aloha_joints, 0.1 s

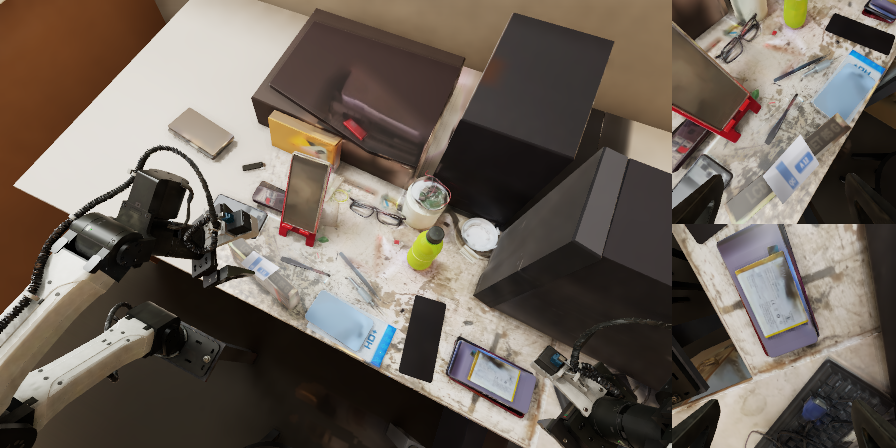R joints -29 78 65 -77 -9 -94, 201 -390 147, 7 14 -99, 91 -41 1, 93. L joints -1 51 45 -54 34 44, 207 210 180, 40 -57 -72, -82 -57 0, 87. Camera 84 -32 794, 36 17 -92, 42 -91 0
[-0.020, 0.888, 0.782, -0.945, 0.600, 0.771, 0.93, -0.504, 1.355, 1.127, -1.347, -0.160, -1.649, 0.99]

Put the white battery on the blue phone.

[-0.020, 0.888, 0.782, -0.945, 0.600, 0.771, 0.93, -0.536, 1.350, 1.187, -1.416, -0.171, -1.589, 1.00]
